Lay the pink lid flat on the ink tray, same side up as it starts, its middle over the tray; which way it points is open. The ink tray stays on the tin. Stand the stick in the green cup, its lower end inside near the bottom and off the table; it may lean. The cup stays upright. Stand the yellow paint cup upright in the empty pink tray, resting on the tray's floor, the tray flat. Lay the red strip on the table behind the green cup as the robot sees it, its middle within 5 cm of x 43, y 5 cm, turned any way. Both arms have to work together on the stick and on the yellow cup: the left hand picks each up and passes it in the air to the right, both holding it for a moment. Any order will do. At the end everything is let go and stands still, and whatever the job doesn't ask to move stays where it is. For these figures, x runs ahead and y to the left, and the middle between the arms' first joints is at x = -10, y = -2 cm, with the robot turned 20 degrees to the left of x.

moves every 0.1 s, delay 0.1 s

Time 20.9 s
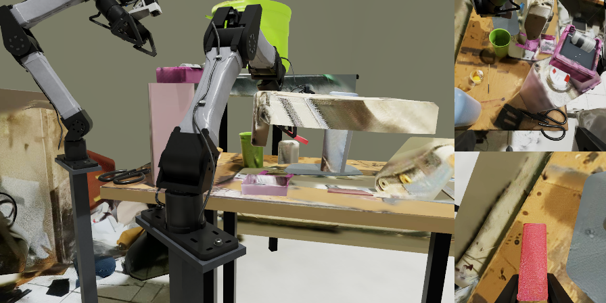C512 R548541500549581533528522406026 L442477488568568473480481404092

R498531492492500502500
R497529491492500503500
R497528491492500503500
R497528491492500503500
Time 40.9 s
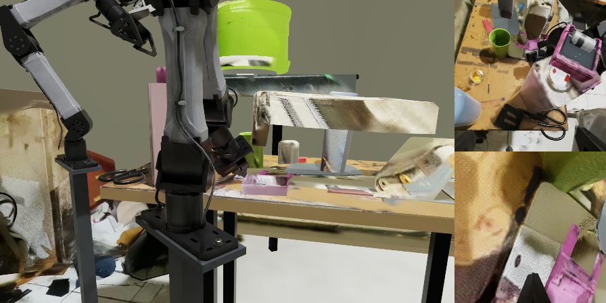C512 R510560454542573555583445510000 L442477488568568473480481404092

R498477500509506504500
R498480499508506504500
R499482498507506504500
R498480497508507504500
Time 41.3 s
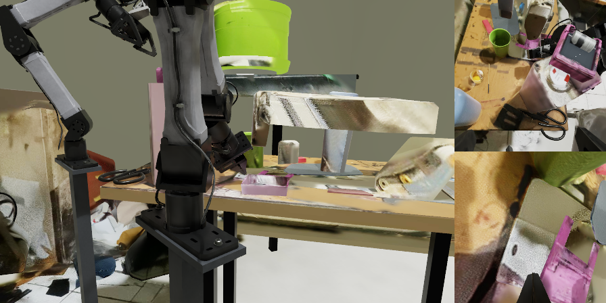C512 R509557451542573554585448505000 L442477488568568473480481404092

R499479498509507503500
R499480498509507503500
R500481498508507503500
R501482500507505502500
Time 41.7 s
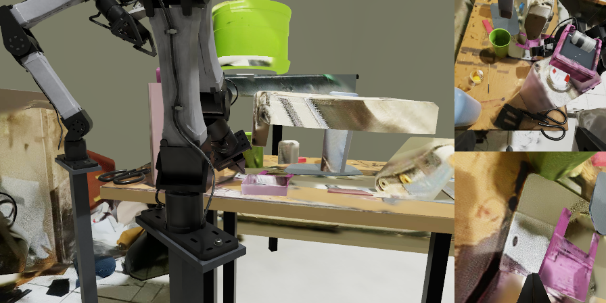C512 R508556449541573554587451499000 L442477488568568473480481404092

R501482503507504500500
R501483504507503499500
R502484505507502499500
R502483505507502499500
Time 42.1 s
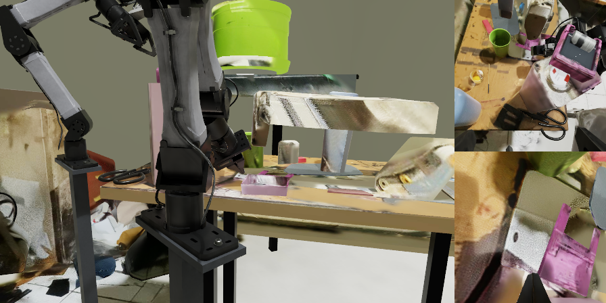C512 R508556448541574553588453497000 L442477488568568473480481404092

R503482506507502499500
R503484506506502499500
R502490504504502499500
R502494503
